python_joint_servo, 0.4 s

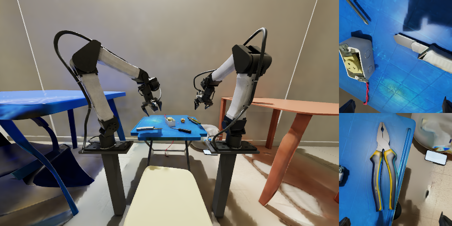R joints 8 82 58 -37 -3 -4, 347 -253 136, 49 12 -86, 23 -97 0, 88. L joints -41 79 59 -50 1 116, 231 111 132, 26 -23 -94, -36 88 -32, 88. Camera -417 2 301, 97 0 -26, 0 -100 0
right.servo_j([0.135, 1.429, 1.019, -0.642, -0.046, -0.076])
right.gripper.move(0.088)
left.servo_j([-0.709, 1.373, 1.029, -0.877, 0.009, 2.020])
left.gripper.move(0.088)

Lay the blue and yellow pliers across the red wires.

right.servo_j([0.188, 1.519, 0.953, -0.508, -0.028, -0.050])
right.gripper.move(0.083)
left.servo_j([-0.664, 1.149, 0.877, -0.857, -0.006, 2.012])
